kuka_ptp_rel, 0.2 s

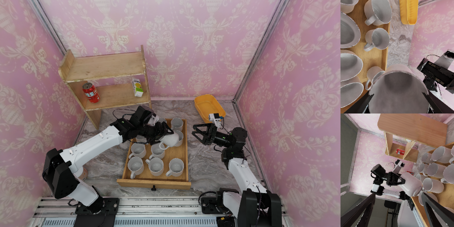R joints -5 62 27 41 -74 81, 265 -170 286, 37 93 3, 25 -7 -97, 94. L joints -42 91 78 -35 26 -62, 268 -35 233, 17 -73 -66, 10 -66 75, 74. Camera -125 -55 890, 63 0 -77, 0 -100 -1

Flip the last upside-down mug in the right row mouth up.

R: PTP_REL {A1 -1.88, A2 1.56, A3 1.48, A4 -0.24, A5 -1.60, A6 -0.20}
R: GRIP(94.5)
L: PTP_REL {A1 -3.31, A2 2.87, A3 4.99, A4 -5.28, A5 -6.91, A6 3.53}
L: GRIP(62.2)
